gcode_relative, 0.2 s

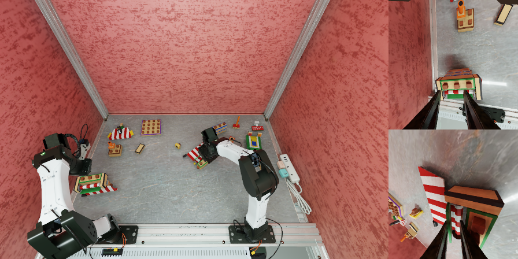R 382 -96 39, 30 29 -91, -69 -59 -42, 21. L 221 436 192, 29 17 -94, 2 -99 -17, 41. Camera -122 -36 893, 63 -1 -77, -1 -100 1

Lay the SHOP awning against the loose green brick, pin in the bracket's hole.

T1 G91 G1 X0.7 Y0.7 Z4.2 A0.3 B-0.4 C0.0 S22.0
T2 G91 G1 X0.0 Y0.0 Z0.0 A0.0 B0.0 C0.0 S39.7
